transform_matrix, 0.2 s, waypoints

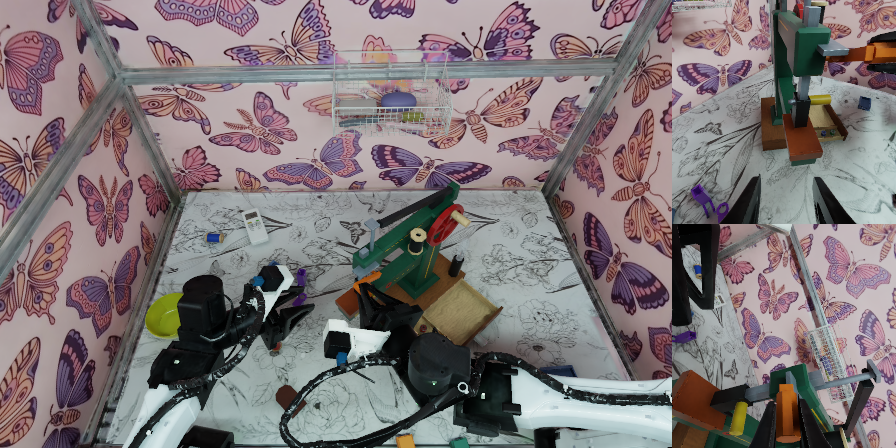R 210 29 314, 88 46 -7, 24 -30 92, 14. L 235 140 250, 51 -82 -25, -85 -53 1, 38. Camera -108 70 880, 64 1 -77, 0 -100 -2
right matrix: -0.405 0.236 0.883 0.210 0.833 -0.302 0.463 0.029 0.376 0.924 -0.075 0.314; gripper: 0.014
left matrix: 0.143 -0.848 0.510 0.235 -0.210 -0.529 -0.822 0.140 0.967 0.011 -0.254 0.250; gripper: 0.038

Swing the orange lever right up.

right matrix: -0.323 0.343 0.882 0.220 0.686 -0.558 0.468 0.015 0.652 0.756 -0.055 0.352; gripper: 0.000
left matrix: 0.144 -0.849 0.509 0.235 -0.210 -0.528 -0.823 0.139 0.967 0.011 -0.254 0.249; gripper: 0.037
